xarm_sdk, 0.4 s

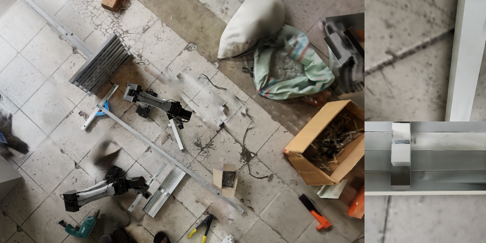R 254 -214 108, 61 -16 -78, -21 -98 3, 17. L 215 319 112, -5 0 -100, -69 -72 3, 62. Camera 326 233 1392, -3 4 -100, 91 42 -1
right.set_servo_cartesian([254.5, -213.8, 108.3, 177.4, -39.0, -10.7])
right.set_gripper_position(152)
left.set_servo_cartesian([214.8, 319.3, 112.1, 178.0, 1.8, -43.9])
left.set_gripper_position(554)

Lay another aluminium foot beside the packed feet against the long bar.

right.set_servo_cartesian([282.4, -206.9, 64.4, 179.5, -39.5, -10.8])
right.set_gripper_position(0)
left.set_servo_cartesian([184.5, 284.3, 102.2, 180.0, 0.1, -45.1])
left.set_gripper_position(560)
